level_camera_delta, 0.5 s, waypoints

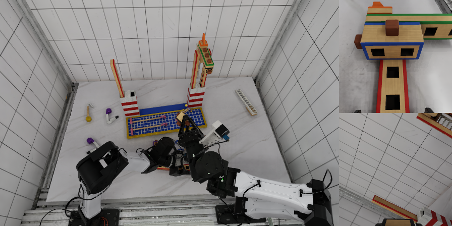R 62 567 348, -17 -10 98, 44 88 17, 31. L 94 903 300, 86 51 -7, -7 -1 -100, 53. Camera 933, 0 83 55, 100 0 0

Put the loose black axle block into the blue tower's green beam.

R500500500500500500469 L530513500500498499501
